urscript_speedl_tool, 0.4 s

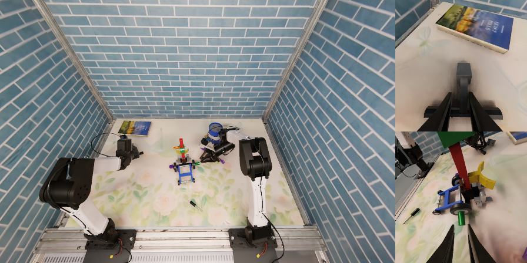R 34 743 413, -83 48 -27, -12 31 94, 23. L -397 775 482, -27 69 68, 93 0 37, 29. Camera 801, 1 77 64, 100 -1 0

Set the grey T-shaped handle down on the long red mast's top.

speedl(in_tool([0.000, 0.001, 0.000, 0.00, 0.00, -0.01]), a=5) # right
rq_move(193) # right
speedl(in_tool([-0.001, 0.000, 0.000, 0.01, 0.01, 0.00]), a=5) # left
rq_move(170) # left
